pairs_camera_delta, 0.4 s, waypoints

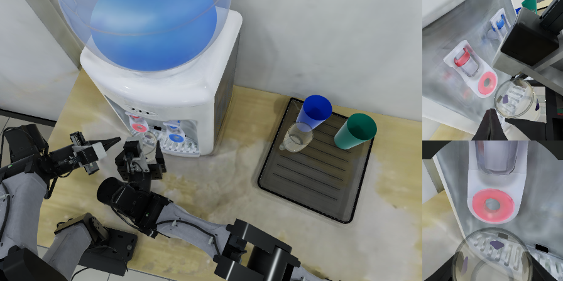R -181 14 751, -4 -82 58, 100 -4 1, 72. L -237 -1 686, 82 -39 42, 34 92 20, 0. Camera 806, 0 -35 -94

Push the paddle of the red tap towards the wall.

R: position x=+0 y=-25 z=+2 rotation rx=+5.7 ry=-0.9 rz=-0.9 grip=-20 | L: position x=+0 y=+1 z=-4 rotation rx=+1.8 ry=+1.6 rz=+0.4
